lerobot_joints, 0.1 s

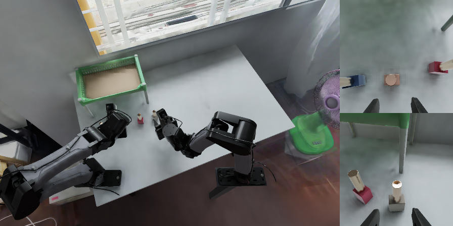R joints 66 108 35 51 32 12, 256 46 75, 81 49 -33, 52 -86 1, 41. L joints -43 50 29 -38 -28 -41, 213 227 102, 65 5 -76, 9 -100 2, 40. Camera -175 -8 937, 47 0 -88, -2 -100 -1
{"right_j1.pos": 65.8, "right_j2.pos": 108.0, "right_j3.pos": 35.1, "right_j4.pos": 51.2, "right_j5.pos": 32.5, "right_j6.pos": 11.5, "right_grip.pos": 45, "left_j1.pos": -42.8, "left_j2.pos": 50.0, "left_j3.pos": 28.7, "left_j4.pos": -38.1, "left_j5.pos": -27.5, "left_j6.pos": -40.8, "left_grip.pos": 44}

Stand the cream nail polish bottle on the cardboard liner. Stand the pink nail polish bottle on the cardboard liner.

{"right_j1.pos": 65.8, "right_j2.pos": 108.0, "right_j3.pos": 35.1, "right_j4.pos": 51.2, "right_j5.pos": 32.5, "right_j6.pos": 11.5, "right_grip.pos": 45, "left_j1.pos": -42.7, "left_j2.pos": 50.2, "left_j3.pos": 28.9, "left_j4.pos": -39.5, "left_j5.pos": -27.8, "left_j6.pos": -40.6, "left_grip.pos": 44}
